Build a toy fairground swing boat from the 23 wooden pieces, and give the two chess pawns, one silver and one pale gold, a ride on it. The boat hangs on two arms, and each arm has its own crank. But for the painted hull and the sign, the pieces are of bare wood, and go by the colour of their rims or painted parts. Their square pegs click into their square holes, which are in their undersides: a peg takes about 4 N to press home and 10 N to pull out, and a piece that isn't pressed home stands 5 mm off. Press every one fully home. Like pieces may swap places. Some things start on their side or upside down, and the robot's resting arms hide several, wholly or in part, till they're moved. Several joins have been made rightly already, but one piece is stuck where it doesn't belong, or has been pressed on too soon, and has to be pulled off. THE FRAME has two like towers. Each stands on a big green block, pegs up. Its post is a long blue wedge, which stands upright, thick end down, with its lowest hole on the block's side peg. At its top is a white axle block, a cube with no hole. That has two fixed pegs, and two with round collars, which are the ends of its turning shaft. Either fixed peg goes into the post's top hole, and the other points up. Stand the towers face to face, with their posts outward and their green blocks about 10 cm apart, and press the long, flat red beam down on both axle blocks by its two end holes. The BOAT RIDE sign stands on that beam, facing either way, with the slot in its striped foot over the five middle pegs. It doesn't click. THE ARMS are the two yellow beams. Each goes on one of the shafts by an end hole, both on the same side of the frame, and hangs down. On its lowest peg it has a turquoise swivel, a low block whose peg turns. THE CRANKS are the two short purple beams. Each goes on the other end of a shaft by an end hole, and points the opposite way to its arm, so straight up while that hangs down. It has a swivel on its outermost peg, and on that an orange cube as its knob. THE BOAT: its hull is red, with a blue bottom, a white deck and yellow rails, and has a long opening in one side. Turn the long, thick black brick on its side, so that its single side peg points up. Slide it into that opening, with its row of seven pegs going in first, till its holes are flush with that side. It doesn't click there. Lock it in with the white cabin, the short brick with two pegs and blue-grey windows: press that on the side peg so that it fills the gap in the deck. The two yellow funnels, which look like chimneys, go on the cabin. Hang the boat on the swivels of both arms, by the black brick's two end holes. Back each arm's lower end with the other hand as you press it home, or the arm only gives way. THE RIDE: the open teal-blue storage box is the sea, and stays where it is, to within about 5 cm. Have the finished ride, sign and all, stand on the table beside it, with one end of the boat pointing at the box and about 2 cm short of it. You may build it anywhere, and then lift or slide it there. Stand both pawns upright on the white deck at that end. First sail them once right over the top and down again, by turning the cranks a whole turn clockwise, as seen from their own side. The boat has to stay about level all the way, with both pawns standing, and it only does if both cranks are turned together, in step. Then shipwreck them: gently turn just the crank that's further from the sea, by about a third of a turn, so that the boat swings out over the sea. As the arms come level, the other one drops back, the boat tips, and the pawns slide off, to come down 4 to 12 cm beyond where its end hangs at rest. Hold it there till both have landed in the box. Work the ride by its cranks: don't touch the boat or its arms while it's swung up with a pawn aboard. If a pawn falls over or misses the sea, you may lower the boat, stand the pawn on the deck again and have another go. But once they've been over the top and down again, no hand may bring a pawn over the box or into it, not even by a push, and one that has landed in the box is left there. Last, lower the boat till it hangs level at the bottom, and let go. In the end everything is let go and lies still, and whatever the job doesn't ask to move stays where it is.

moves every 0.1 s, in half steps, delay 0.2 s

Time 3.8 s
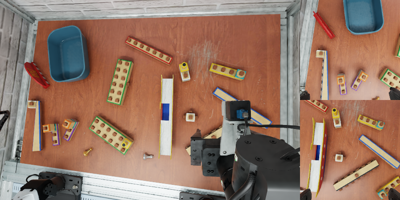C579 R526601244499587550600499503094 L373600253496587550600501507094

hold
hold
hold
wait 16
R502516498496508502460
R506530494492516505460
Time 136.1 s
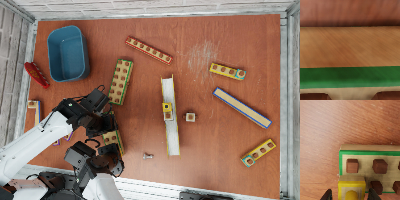C579 R443664214489599497468499595045 L432672237510594467595500530064

R504500496
R504500496
R504502498
R504504496
R504506496
R504508498
R504508498
R504508498
R504508498
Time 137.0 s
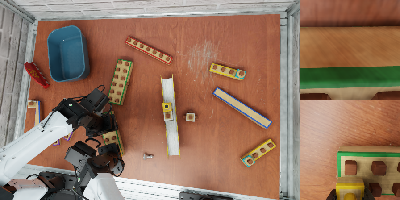C579 R442664214488599497469499595034 L432672237510594467595500530064

R506508498
R506508498
R506506498
R506506498
R506506496
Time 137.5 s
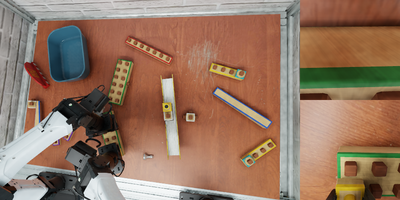C579 R442665214488599497469499595034 L432672237510594467595500530064

R506506498
R506504498
R506504496
R506504498
R506504498
R506504498
R506504498
R506504498
R506504498
R504504496
R504504496
R502502496
R502502496
R502502496
R502502496
R502502496
R502502498
R502502498
hold
R502502498498500500466
R502502498498500498466
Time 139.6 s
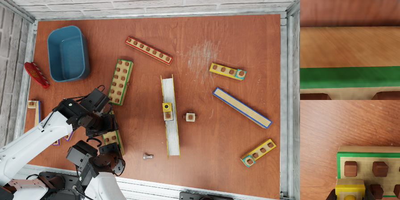C579 R442665214487599497469499595034 L432672237510594467595500530064

R502500498498500500470
R500500498500500500470
R500500498500500500470
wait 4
L496508500500500502490
R500500500 L494514500500502504490
R494492502500500504490 L490524501501502508490
R490484505502500506490 L486534501501502510490
R484476507503500510490 L480544501501502512490
R480468507505500512490 L476554502503502514490
R477462510505500514490 L472562502503504518490
R473454510507500516490 L468570500503504520490
R473454510507500516490 L466568498501504520490
R471448512507500518490 L464574498501504522490
R467442514507500520490 L462576498501504522490
R467440516507500522490 L460578499502504524490
R463436516510500523490 L460578499504504524490
R461430517510500525490 L458580501504506524490
R459430515510500525490 L458580501504506524490
R459426517510500525490 L458578501504506524490
R457424517510500527490 L458580501504506524490
R457424519510500527490 L458580501504506524490
R457424517510500527490 L458580501504506524490
R457424517510500527490 L458580501504506524490
R457424517510500527490 L458580501504506524490
R457424517510500527490 L458578501504506524490
R457424517510500527490 L458580501504506524490
R457426517512500525490 L458580501504506524490
R459428519512500525490 L458580501504504524490
R461438519512500523490 L460580501506504524490
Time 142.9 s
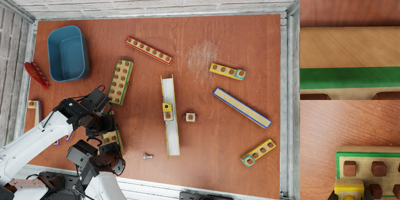C579 R442664214486599496470499595031 L432672237510594466595501530064

R485490509507500508490 L460580501506504524490
R512540499497500488490 L460578501506504524490
R520554497497500484490 L462578502505504522490
R520554497497500484490 L462576504505504522490
R520554497497500482490 L462576504505504522490
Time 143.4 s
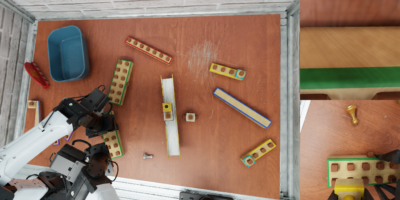C579 R434649217468595502471488595031 L432672237510594466596501529064

R520554497497500482490 L462576504505504522490
R520554499497500482490 L460578503506504524490
R520554499497500482490 L460578503506504524490
R520554499497500482490 L460578503506504524490
R520554499497500482490 L460578503506504524490
R520554499499500482490 L460578503506504524490
R520552499499500484490 L460578503506504524490
R520542499499502486490 L460578503506504524490
R518532499501502488490 L460578503506504524490
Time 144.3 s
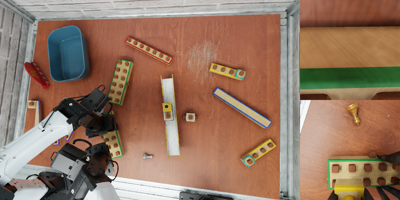C579 R434651217470595501470489595031 L432672237510594466596501529064

R516530499501502490490 L460578503506504524490
R516530499501500490490 L460578503506504524490
R534532492501502490490 L466568502505502520490
R551532483501502490490 L472558502503502518490
R568524492499514490490 L478548501503502514490
R567500510502528494490 L480542499501500512490
R556484528502540500490 L486530497501500508490
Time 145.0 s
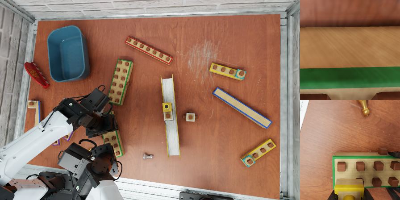C579 R439656215475597499470493595031 L432672237510594466596501529064

R559488538502548498490 L492518497500500504490
R563496540500552494490 L498508498500498502490
R563500538497554492490 L504498500500498498490
R564500536497556492490
R568498532495556492490
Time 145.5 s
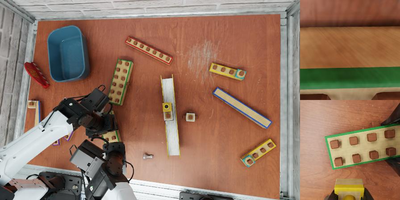C579 R447653219474596503489494599031 L432672237510594466596501529064

R570498530495556490490
R570498530495556490490
R570498530495556490490
R570498530495556490490
R572498529495556490490
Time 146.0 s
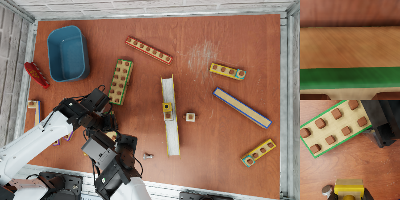C579 R456650227476597509522497597031 L432672237510594466596501529064

R570498530495556490490
R570496530495556492490
R568494530495556492490
R566490532497556492490
R564486532497556492490
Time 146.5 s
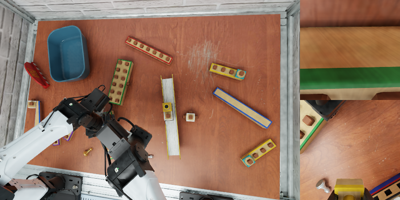C579 R467649234482598512556501583031 L432672237510594466596501529064

R560482534498556494490
R558480536500556494490
R560484536500556494490
R562486534497556492490
R562488534497554492490
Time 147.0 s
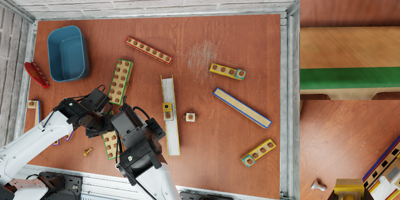C579 R477647241487598513580503560031 L432672237510594466596501529064

R560490534495554490490
R556496528495550490490
R552504525493546488490
R541510513493532488490
R537512512493528488490
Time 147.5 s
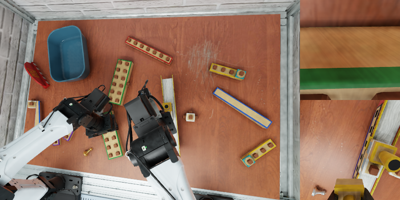C579 R485642248490598516594504534031 L432672237510594466596501529064

R535510510493524488490
R529510510495520490490
R529512510497518490490
R527516508497516490490
R524522506497514490490
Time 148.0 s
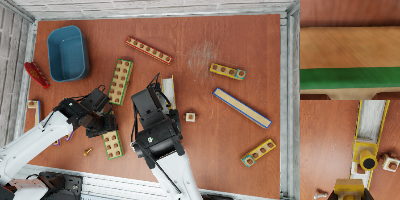C579 R490642251493599515598504518031 L432672237510594466596501529064

R522528507497512488490
R520526505497508488490
R518528505497506488490
R518528505497506490490
R518528505497504490490
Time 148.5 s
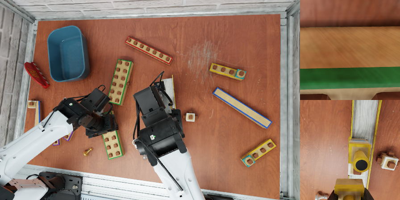C579 R491642251494599514599504512031 L432672237510594466596501529064

R518528503497504490490
R516530501497504490490
R516530501497504490490
R516530499497504490490
R516528499497504488490
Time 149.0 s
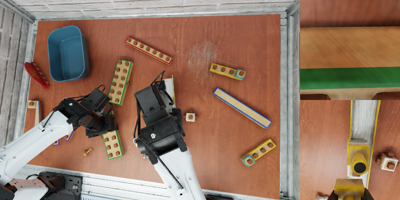C579 R491643252494599515599504511031 L432672237510594466596501529064

R516528497495504488490
R516528497495502488490
R518528499495502488490
R516526497497502490490
R516524497497502490490
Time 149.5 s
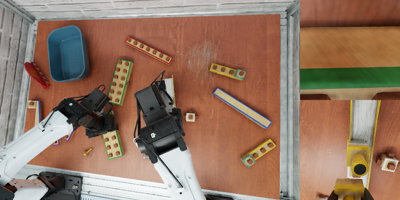C579 R491643252494599514599504511031 L432672237510594466596501529064

R516524497497502490490
R516524497497502490490
R516524497497502490490
R516524497497502490490
R516524497497502490490
R516524497497502490490
R514520499497502490490
R510514501497502492490
R506508502
R504504502
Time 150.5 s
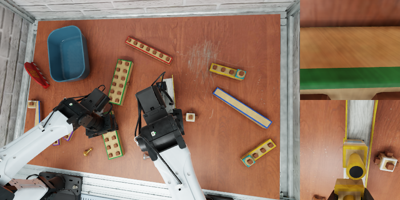C579 R493645252497599513599502510031 L432672237510594466596501529064

hold
hold
L500500500500500500531
L500500500500500500532
L500500500500500500528
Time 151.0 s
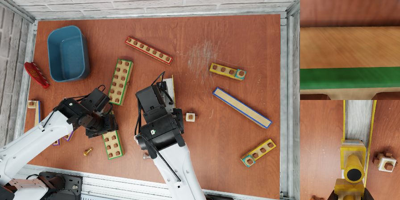C579 R493646252498599513599500510031 L432672237510594466596501529065

L498494506
L497490508
L497490508
L497490508
L497490508
L497490508
L499490508
L498492506
L498492506
L498492506
L498492506
L498492506
L500492506
L500492504
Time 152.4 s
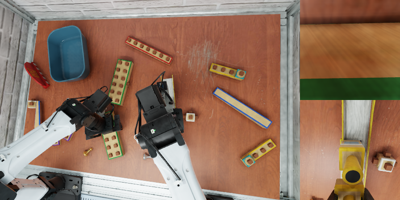C579 R493647252499599513600500510031 L432673235508593465596502528093

L502492504
L502492504
L502492502
L502492502
L502492502
L502494502
L502494502
L500494502
L500496502
L500496502
L500486506
L499474510
L497446518
L496420524504500498500
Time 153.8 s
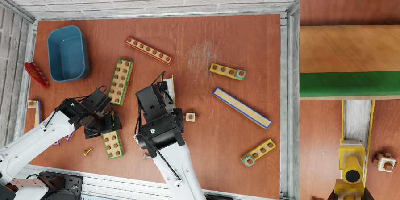C579 R493646252499599513600500510031 L432672236509593465596501528093

L507398518513506489500
L516386507521510483500
L526396496525516478500
L534410496528518474500
L544432495532520472500
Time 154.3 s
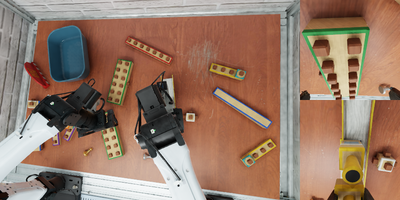C579 R493646252499599513600500510031 L433659241514595472596494529093

L550444499534522470500
L552456501536520468500
L555462507536520468500
L557468508538520465500
L561470512540522465500
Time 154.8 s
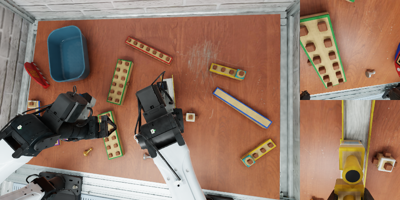C579 R493646252499599513600500510031 L438643240528596491595474516093

L563474514542522463500
L567474516544522461500
L567478518545522459500
L569478520547522459500
L572480521547522459500
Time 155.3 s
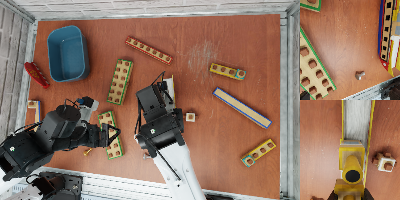C579 R493646252499599513600500510031 L445639240545589508589455498093

L574478521549522457500
L576482521551522455500
L576482521553524454500
L576482521553524454500
L576480523555522452500
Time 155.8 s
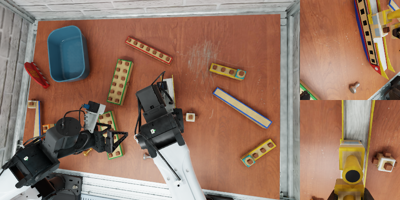C579 R493646252499599513600500510031 L452642240559578519580444481093

L574486521553522454500
L571494517549522457500
L567500516547520459500
L563498512547520459500
L557492510544518461500
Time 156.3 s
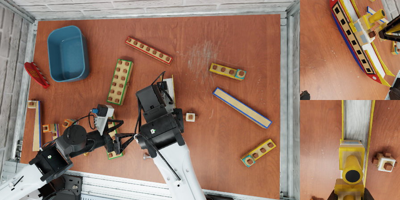C579 R493646252499599513600500510031 L460648241576559529565437458093

L553486509540516463500
L543472507534514470500
L536472502530512474500
L530476498527512478500
L526488496521510481500
